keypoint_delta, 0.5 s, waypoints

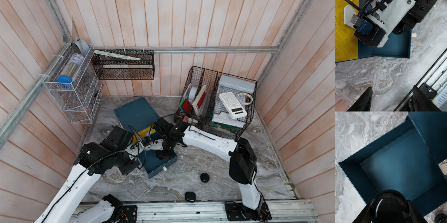R -36 777 356, -37 93 0, 0 0 100, 48. L -146 655 274, 21 91 35, 58 17 -79, 58. Camera 888, 0 78 63, 100 0 0

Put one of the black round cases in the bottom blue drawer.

R482504518500497499493497489 L500500500497500504502501496
